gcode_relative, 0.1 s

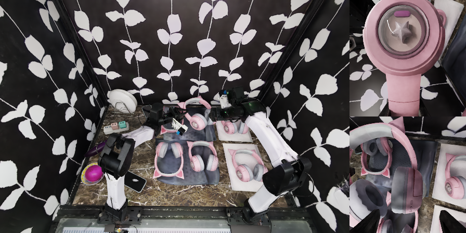R 419 -175 276, 56 23 -80, 21 -97 -13, 78. L 461 -10 239, 43 -89 -12, 8 16 -98, 31. Camera -109 58 897, 64 -1 -77, 0 -100 2

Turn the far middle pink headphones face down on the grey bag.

T1 G91 G1 X5.6 Y2.9 Z-7.5 A0.0 B0.0 C0.0 S78.8
T2 G91 G1 X0.0 Y0.0 Z0.0 A0.0 B0.0 C0.0 S0.0
